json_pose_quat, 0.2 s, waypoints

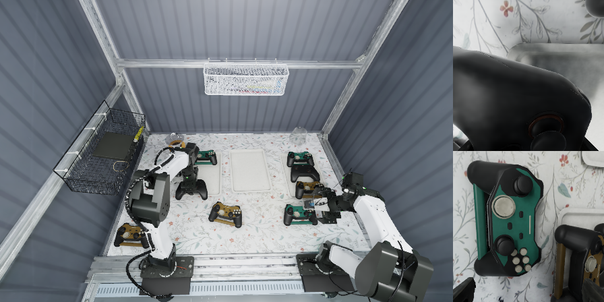R 201 -311 103, 29 30 -91, 95 0 31, 94. L 327 239 68, 0 0 -100, 100 0 0, 75. Camera -118 78 867, 64 -1 -77, -2 -100 0
{"right": {"position": [0.201, -0.311, 0.103], "rotation": [0.004, 0.673, 0.708, 0.214], "gripper": 0.094}, "left": {"position": [0.327, 0.239, 0.068], "rotation": [0.001, -0.705, -0.709, -0.002], "gripper": 0.075}}

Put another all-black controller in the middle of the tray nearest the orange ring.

{"right": {"position": [0.171, -0.294, 0.103], "rotation": [-0.019, 0.666, 0.708, 0.234], "gripper": 0.095}, "left": {"position": [0.362, 0.226, 0.076], "rotation": [0.009, -0.705, -0.709, 0.004], "gripper": 0.033}}
